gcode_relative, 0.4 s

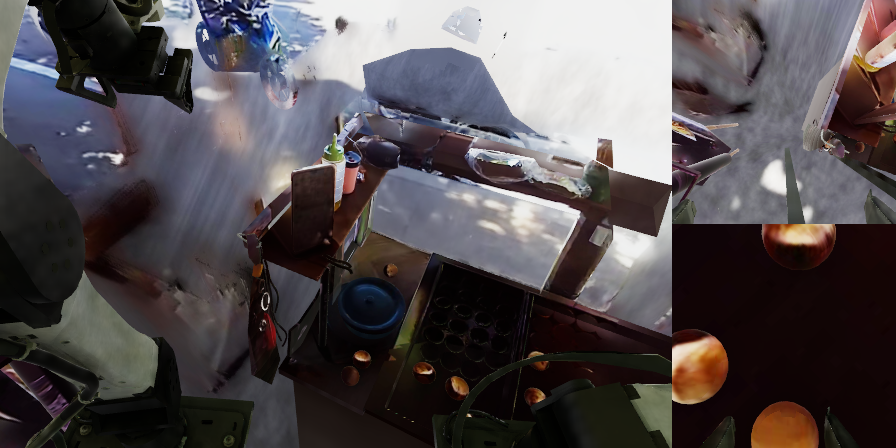R 102 -415 -249, 45 21 -87, 41 -91 -1, 48. L 282 268 304, 48 -2 -88, -4 -100 1, 92. Camera -177 16 548, 73 3 -69, 6 -100 3

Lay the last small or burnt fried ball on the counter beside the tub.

T1 G91 G1 X0.0 Y0.1 Z-0.6 A0.1 B-0.1 C0.1 S30.0
